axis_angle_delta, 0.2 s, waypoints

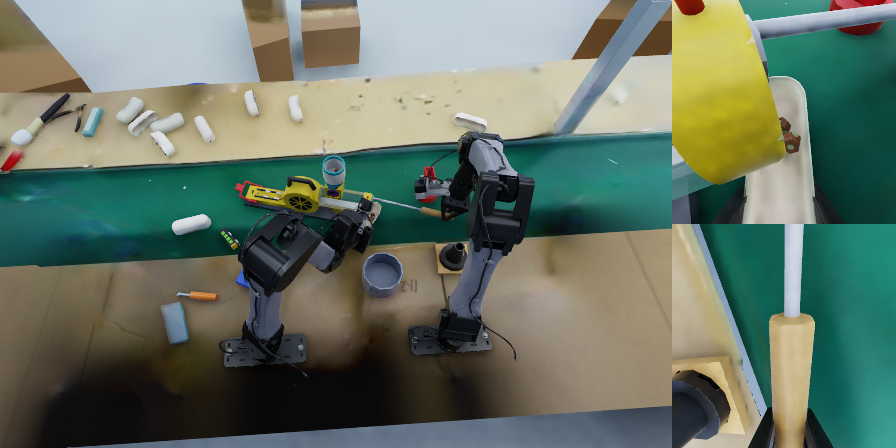R 325 -273 57, -18 18 -97, 93 -27 -23, 18. L 333 -46 6, 65 -48 -59, -59 -80 0, 35. Camera -193 49 982, 48 -1 -88, -6 -100 -2

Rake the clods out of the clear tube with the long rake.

right position: -0.2 -0.8 0.1; rotation: 0.94 -0.31 0.15 3.5; gripper: 0.0
left position: 0.0 0.0 0.0; rotation: -0.72 0.28 -0.63 0.1; gripper: 0.0
